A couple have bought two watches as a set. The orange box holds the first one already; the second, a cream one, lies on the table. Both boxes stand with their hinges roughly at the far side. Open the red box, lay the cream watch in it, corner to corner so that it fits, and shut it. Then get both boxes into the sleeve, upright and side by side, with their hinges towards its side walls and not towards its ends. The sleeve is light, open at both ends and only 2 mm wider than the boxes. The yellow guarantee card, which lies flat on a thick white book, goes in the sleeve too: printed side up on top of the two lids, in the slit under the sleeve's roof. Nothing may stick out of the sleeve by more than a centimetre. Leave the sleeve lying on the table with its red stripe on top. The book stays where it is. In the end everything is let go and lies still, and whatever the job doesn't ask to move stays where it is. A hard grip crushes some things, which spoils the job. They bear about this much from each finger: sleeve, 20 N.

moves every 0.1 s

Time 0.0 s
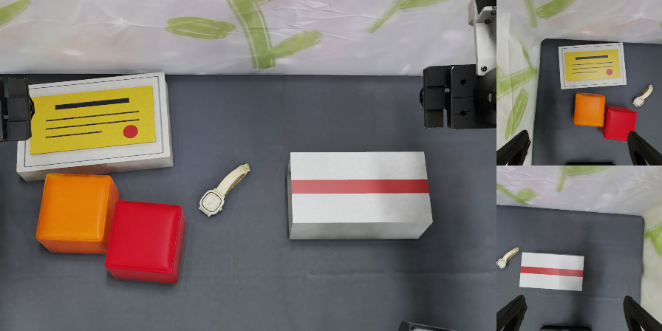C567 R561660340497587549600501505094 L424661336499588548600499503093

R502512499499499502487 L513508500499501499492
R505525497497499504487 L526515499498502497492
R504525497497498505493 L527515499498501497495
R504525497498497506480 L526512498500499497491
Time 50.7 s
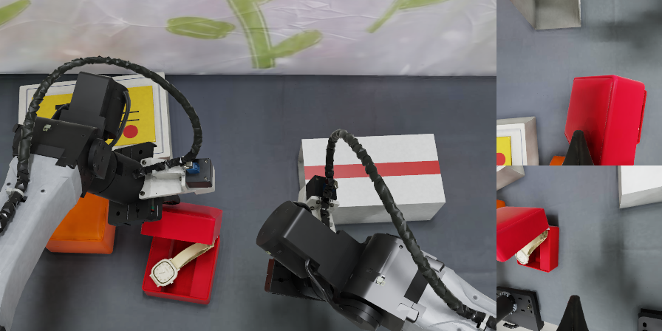C567 R510705301469591529593534492000 L473706322550587505500505400000

L493511457493500500500
L493515457493500500500
L494516461493500500500
L495516466494500500500
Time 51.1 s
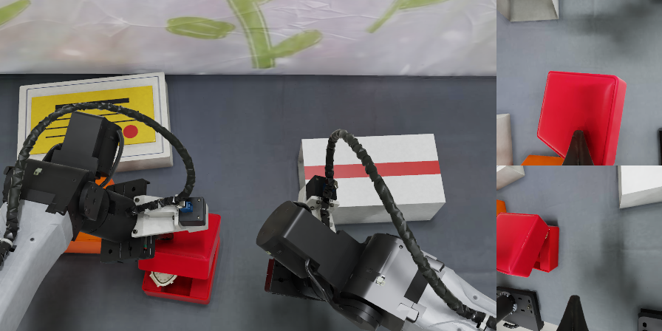C567 R510705301469591529593534492000 L471709312549587504501504400000

L497517472495500500500
L497519473495500500500
L498516477496500500500
L498514483497500499500
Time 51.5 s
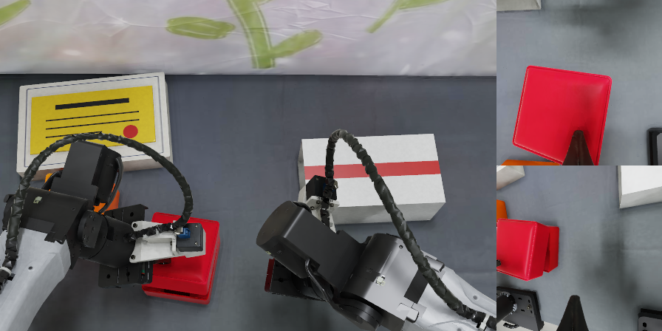C567 R510705301469591529593534492000 L470714304549587502501502400000

L499513486497500499500
L499512488497500499500
L500508491497500499500
L500507492
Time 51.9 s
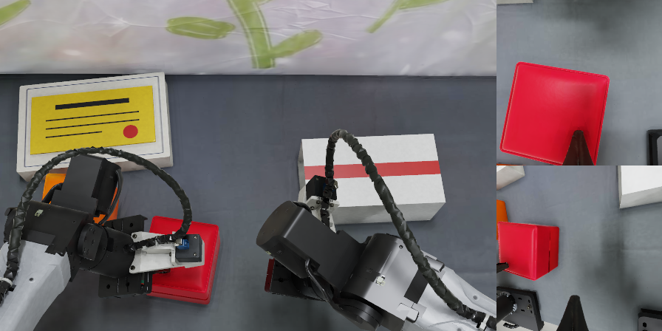C567 R510705301469591529593534492000 L469717302549587502501502400000

L500507491
L500509489497500499500
L500509489497500499500
L500506491497500499500
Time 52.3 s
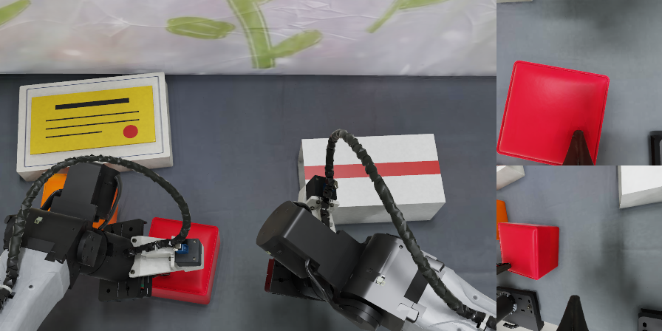C567 R510705301469591529593534492000 L469719302549587503501503400000

L500506491495500500500
L500506491495501500500
L500506491495501500500
L500506491495501500500
L500506491495501500500
L500506491495501500500
L500506491495501500500
L495495493494498500500
L489484495493496500500
L488479498491489500500
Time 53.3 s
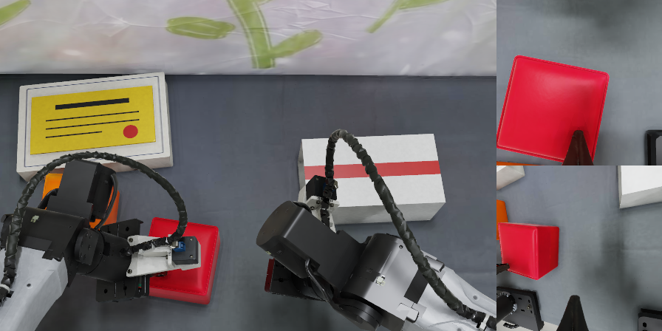C567 R510705301469591529593534492000 L468718301549587503503501400000

L489476501490483499500
R491503502 L493480501489480499500
R482506505499499501500 L494482501487476499500
R469510508498499501500 L495483503487474499500
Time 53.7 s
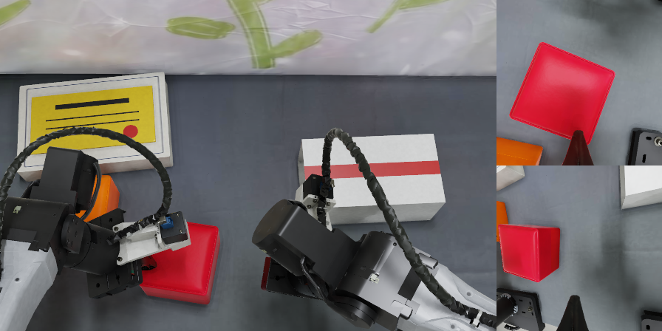C567 R508707302470591529594534491000 L465713303548587504523491403000

R459511510498498502500 L494483505488473499500
R452509511498498504500 L494485505488474499500
R452506512499498505500 L494487505490476500500
R457502510499498506500 L495489504491479500500
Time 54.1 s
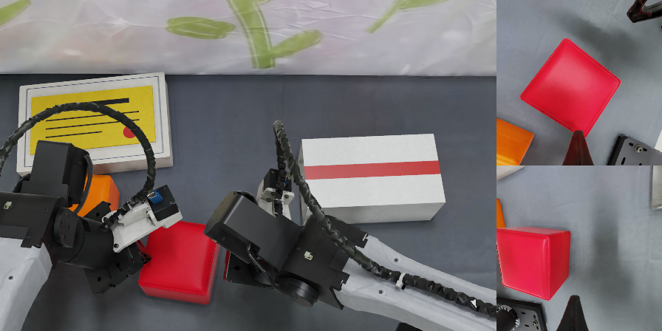C567 R496712306472593525595531491000 L464710305548588506545481413000

R469499505500498506500 L494490506491478500500
R482498500500498505500 L493491507490476500500
R491496497499499504500 L492492509490474500500
R493497496499499503500 L492494509489473500500
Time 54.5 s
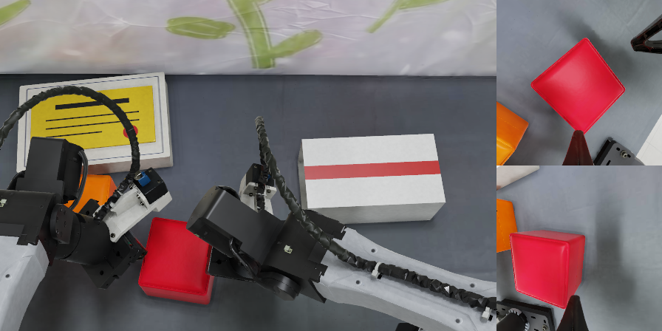C567 R492713307470592525594533491000 L462709306546588508563474427000

R494498496 L492497510489472500500
R495498496 L492499511489472501500
R496498496 L492500511490473501500
R497498497 L492501512492475501500
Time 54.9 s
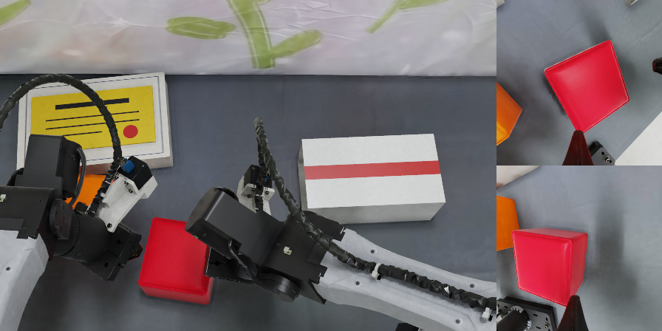C567 R491712306468592524593535491000 L461711307544590508579466449000

R498498499 L492500512494478501500
L493501512494480500500
L493503511494481500500
L493503511494481501500
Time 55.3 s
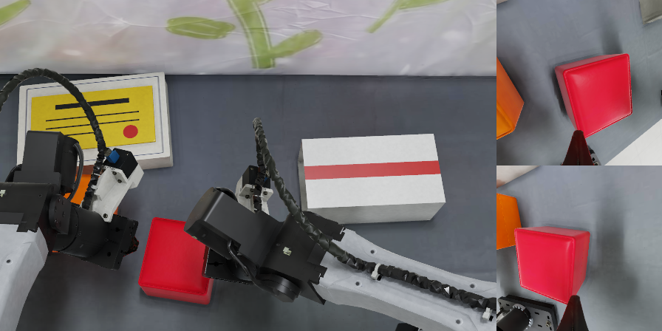C567 R490712306468592524593535491000 L459712310542590510587463467000

L494501508496486501500
L495500506498491501500
L496499504499495501500
L497499503500496501500
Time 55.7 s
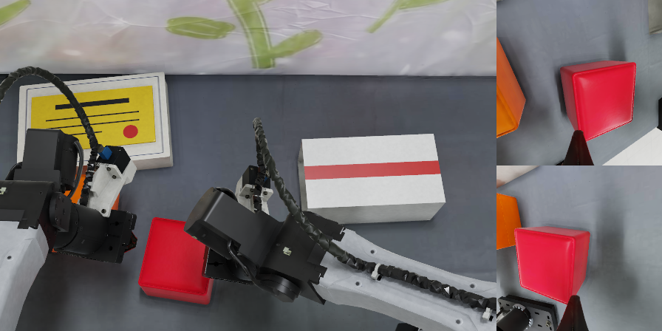C567 R490712306468592524593535491000 L458712311541591510589463475000

L497499503
L497499503
L497498502
L498498502
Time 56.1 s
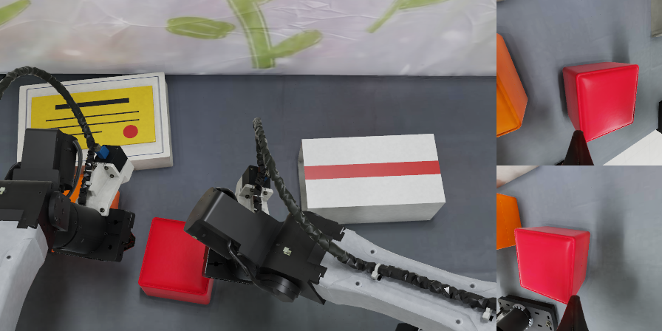C567 R490712306468592524593535491000 L458712311540591511590463477000

L499498501
L500498501
L500498501
L500498501
L500498501
L500498501
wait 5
R500511500 L501510499
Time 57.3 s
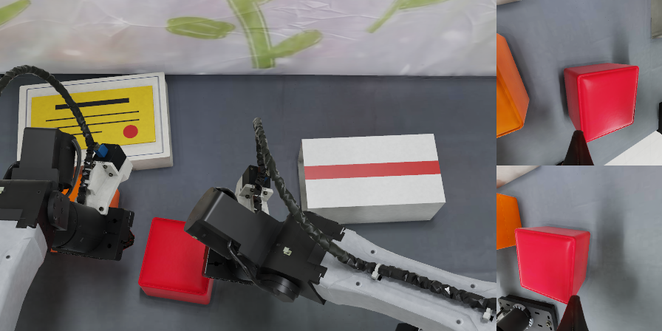C567 R490712306467591524593535492000 L458712312540591512590464477000

R499521500 L501520499
R499531500 L502530499
R501541499 L502536497
R500544500 L502538500
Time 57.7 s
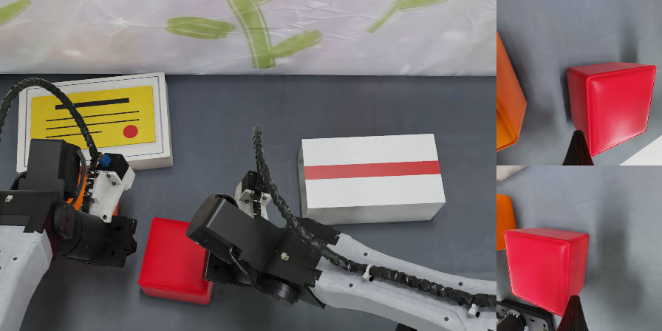C567 R490718306467591525593536492000 L458719311540591511590463478000

R498543501 L502538502
R497541501500499499500 L503538503
R497541501 L503537503
R494530501 L507526502
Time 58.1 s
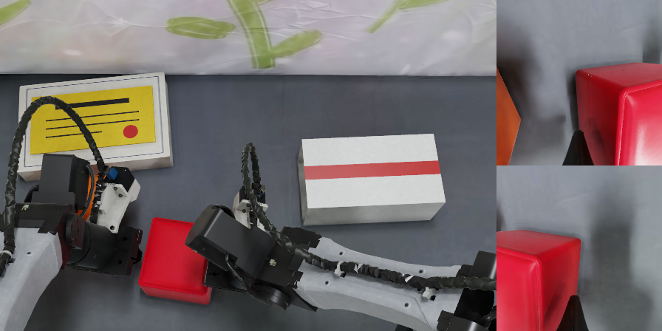C567 R489728307467591524593535491000 L458729310540591510590463479000

R490520501 L512515501
R487510502 L515507501
R485508501 L515506498
R489505502 L510506496
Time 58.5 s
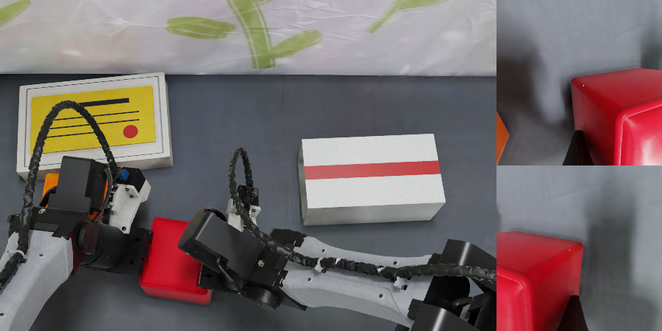C567 R487733307470592524594533491000 L461732312537592513591466477000

R489503501 L509505495
R489501501501499503500 L508504495499500496500
R489501501501499503500 L508504495499501496500
R489493501501499503500 L508496494499501496500
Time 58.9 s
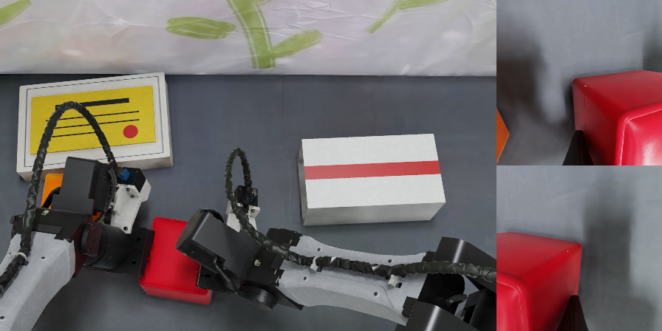C567 R487733307471593524594532491000 L461732312536592513592467479000

R489485501501499503500 L508488494499502496500
R493485511500496503500 L512488503499500496500
R496487522501494504500 L515490513499498496500
R499489531501492505500 L519494522499496496500
